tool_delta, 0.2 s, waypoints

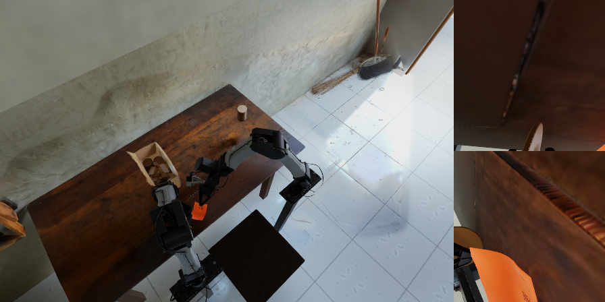R -120 1135 439, -42 59 -69, 28 81 51, 0. L -173 1121 335, 30 92 -23, 58 2 82, 20. Camera 1147, 0 84 54, 100 0 0

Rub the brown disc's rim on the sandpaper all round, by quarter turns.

R495512503495499504500 L498502501498498500501
